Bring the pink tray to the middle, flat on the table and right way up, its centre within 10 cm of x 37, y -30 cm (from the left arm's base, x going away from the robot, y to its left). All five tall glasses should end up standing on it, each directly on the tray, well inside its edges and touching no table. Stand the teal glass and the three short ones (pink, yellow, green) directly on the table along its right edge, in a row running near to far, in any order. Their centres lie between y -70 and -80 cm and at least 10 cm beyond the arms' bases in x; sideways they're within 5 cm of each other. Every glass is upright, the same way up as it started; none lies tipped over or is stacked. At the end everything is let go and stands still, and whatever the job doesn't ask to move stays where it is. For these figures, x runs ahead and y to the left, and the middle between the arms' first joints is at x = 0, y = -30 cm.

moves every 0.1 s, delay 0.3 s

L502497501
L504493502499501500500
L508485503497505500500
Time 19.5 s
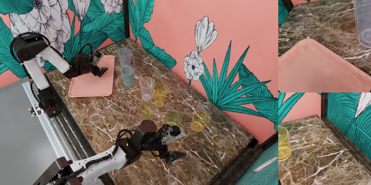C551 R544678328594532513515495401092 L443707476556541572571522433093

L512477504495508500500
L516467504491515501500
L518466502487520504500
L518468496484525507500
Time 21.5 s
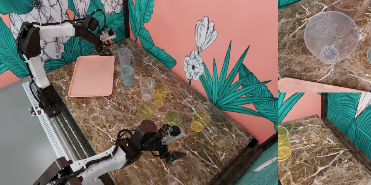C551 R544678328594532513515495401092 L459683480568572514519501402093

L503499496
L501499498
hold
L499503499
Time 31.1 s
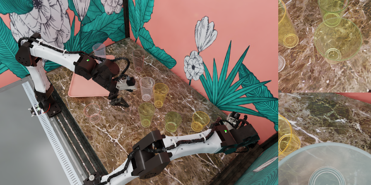C551 R591689343532576557587501450077 L491680382570570486480501402090

R499507507504497497490 L507509490500504501500
R500500507504497497490 L505506491500504501500
R498499506504497499490 L503506491500504502500
R496499506504497499490 L502507491500504502500
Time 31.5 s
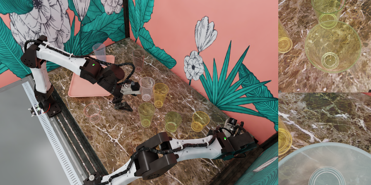C551 R592698343531574559588500453077 L495683380570570485478501402090

R496499506504497500490 L502509492500504502500
R496499506503498500490 L501510492500504503500
R496499504503498500490 L500509493500503503500
R496499503 L499505494
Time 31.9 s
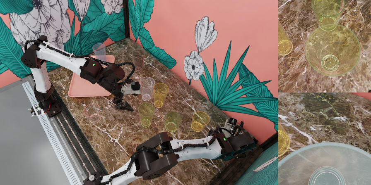C551 R593699344533573560589498454077 L496683380570569485478501402090

R497498502 L498502497
R499495501
R501494501 L498502502
R500494500 L498502502
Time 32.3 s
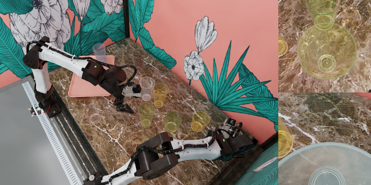C551 R592700345531572562589500455077 L497685378569570482475500403090

R500495500 L499502502
R500495500 L499501502
R500495500
R500495500
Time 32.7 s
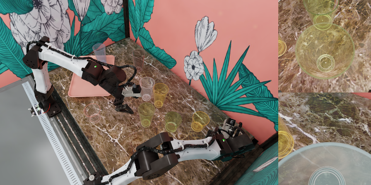C551 R592700345531572563590500456077 L496685377568571482475500403090

R500495500
R500495500
R500495500
R500496500
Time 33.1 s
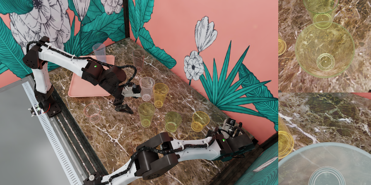C551 R592700345531572563590500456077 L496685377568571482475500403090

R500496500
R500497500
hold
hold
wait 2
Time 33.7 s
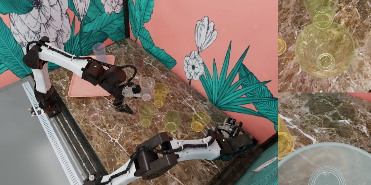C551 R592699345531571563590500456077 L496685377568571482475500403090

R500508500 L507504498
R500515500 L513507496
R500521500 L524516494
R500525500 L530524493
R502522500 L534528492
R503519501 L535527492
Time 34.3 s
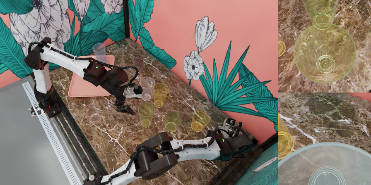C551 R592700345531571563590500456077 L498687377567572482475500403090

R503515501500500500515 L530518493499500496500
R502515500499500501515 L525508494499500495500
R501515500499500502512 L517498496499500495500
R499516500499500503500 L512493497499500495500
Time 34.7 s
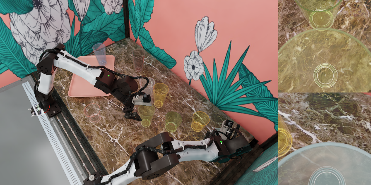C551 R592703345532571563590499456078 L507699375565574483474500403090

R498514498499500503500 L508492499499500495500
R497511496499500503500 L506494499499500496500
R494503490499500503500 L505495500500500497472
R491496484499500503500 L504496499500500497472
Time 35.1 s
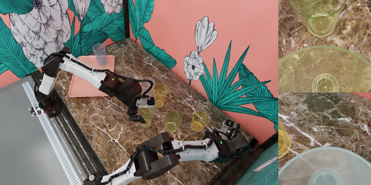C551 R592702345533570563590498456090 L511701374566573483474500403090

R486486478499500503500 L501492502500499498483
R484476472499500503500 L498487505500498498486
R482472472499501503500 L487482517500493498486
R480475474499501504500 L476476528500488498486
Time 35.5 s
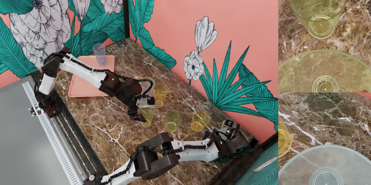C551 R591701344533570563590498456090 L511700373567573483475500403078

R471485485499502505500 L460471545500482498490
R465495492499504507500 L453466559500477497490
R453503501498507508500 L449461573500472496490
R450502509497510507500 L448460579500470495490
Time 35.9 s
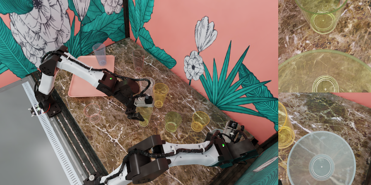C551 R589689336536569563589495454090 L507700376566573485478500402078

R444502516496512505500 L445466583500469495490
R445500519496513502500 L442475585500468497490
R447505519497515501500 L441484585500468499490
R449509518497516501500 L441489585500469500490
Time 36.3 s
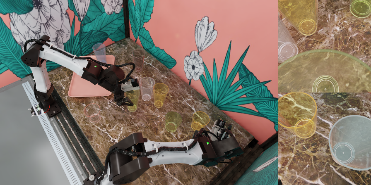C551 R572687337534572561587500452090 L491691397569572502502501400078

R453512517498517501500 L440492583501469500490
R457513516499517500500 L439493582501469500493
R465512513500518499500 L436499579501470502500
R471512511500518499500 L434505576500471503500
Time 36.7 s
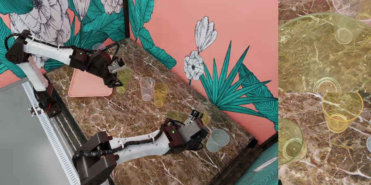C551 R549686347537573557584500447090 L475686424567571523533500406067

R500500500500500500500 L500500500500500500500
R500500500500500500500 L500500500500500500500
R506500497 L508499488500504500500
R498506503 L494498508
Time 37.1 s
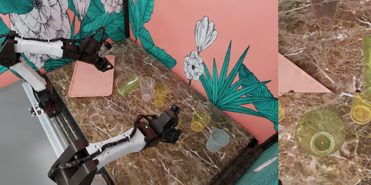C551 R533688354540573555581500441090 L459683450558568544561500420064

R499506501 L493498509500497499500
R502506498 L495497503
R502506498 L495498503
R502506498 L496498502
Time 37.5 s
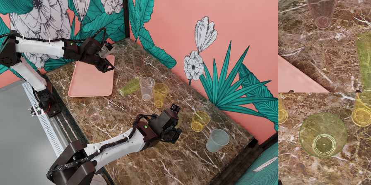C551 R533687353540572557582500442090 L461683447560569541557500418064

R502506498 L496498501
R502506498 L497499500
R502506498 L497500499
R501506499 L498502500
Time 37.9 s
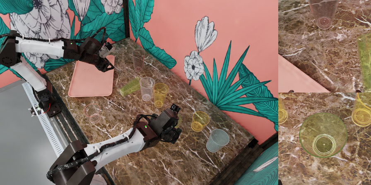C551 R533687353540572557581500442090 L461683448560569542558499418064

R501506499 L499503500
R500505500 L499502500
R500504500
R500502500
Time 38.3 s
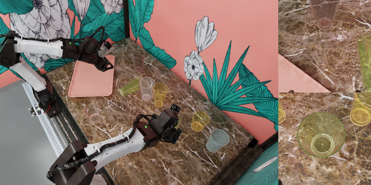C551 R534687353541572556581499441090 L460682448560568542558499419064

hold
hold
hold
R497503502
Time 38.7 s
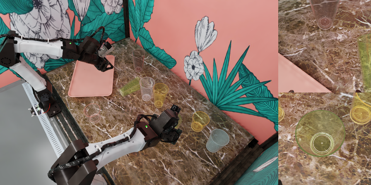C551 R534688353541573555581500441090 L460683448560568542558499419064

R494505504501500499500
R494507507
R497505508502500497500
R502499506503501496500
R505496504502501496500
R505494503502501497500
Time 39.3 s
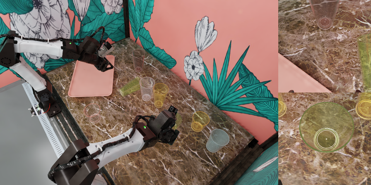C551 R531692354539574555581500442090 L460683448560568542558499419064

R504494503502501497500
R507502508
R511509513
R518523523
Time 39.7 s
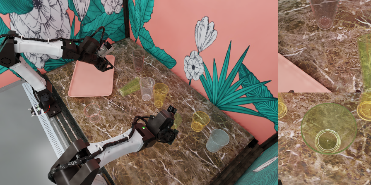C551 R531692355540573555581500441090 L460683448560568542558499419064

R524532529
R528533535
R533526538503500496500
R533509536505501493500 L502500498
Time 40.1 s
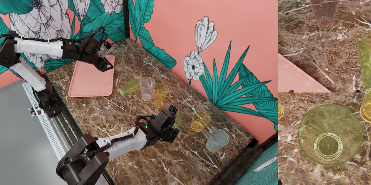C551 R534699359539574555581500441090 L460683448560568542558499419064

R530498532507501492500 L505500497
R521489521506501493500 L511499494500503501500
R515486514505500494500 L517498491500507502500
R512485509504500496500 L524496488499513502500
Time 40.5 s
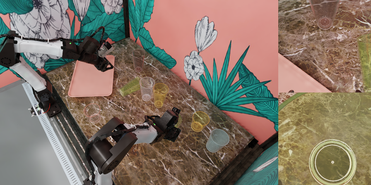C551 R539714367537577552581501442090 L460683448560568542558499419064

R510487508503500496500 L528494483499518502500
R509488507503500497471 L532494479499524503500
R508489506502500497471 L535495475500529504500
R508485503502501498484 L538496472500534504500
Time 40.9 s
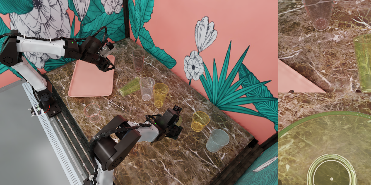C551 R542714370540574554581500441090 L463682447561569538554499416064

R507482499502502498486 L538496469500537503500
R512479482501507499486 L538497467500538503505
R516476467500512500486 L537498466500539502505
R526470447501519499490 L535499466500539501517
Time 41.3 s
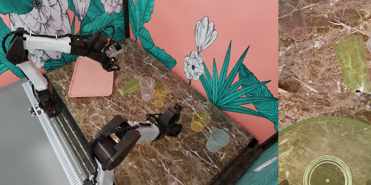C551 R543712371541572555581499441077 L473681442567571522531499405064

R534466435501524498490 L533501466500538500514
R541471426501527499490 L528503467500536500516
R543480422499529501490 L525503469499533500510
R540486429499527502490 L522506471499529500509
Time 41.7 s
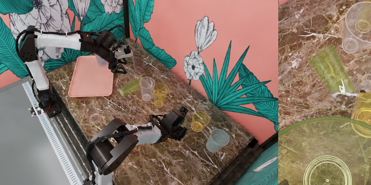C551 R550706362548572551573499432077 L485680435569572498497500400076

R538484439499525500490 L521509473498525500505
R530491456500519499490 L517513477498518500500
R522504468500514500490 L514516479498512501500
R511515481500508501490 L510513481498508501500
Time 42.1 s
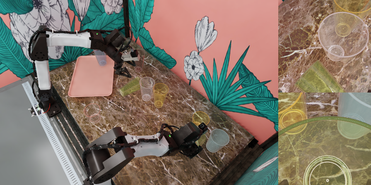C551 R565701338561572534549499413077 L494680430567572480470501405089

R506517490500505501490 L510508483498506500500
R503507496 L509503487498505499500
R502503496 L508500489498504498500
R500502496 L508499490498504498500
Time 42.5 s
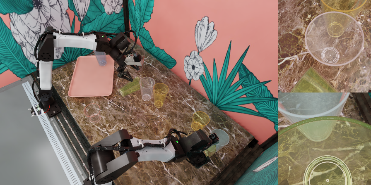C551 R571702329564573525538499407077 L496685427563573473462499408090

R499503495 L508499491499504498500
R499504495 L508499491499504498500
R498504495 L508499491499504498500
R498504496 L506499492499503498500
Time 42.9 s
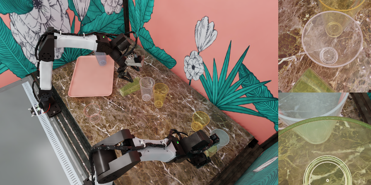C551 R572703329565572525537499407077 L497685426563573473461499408090

R499502497 L504500494
R501499498 L502499497
R501498499
R501498499
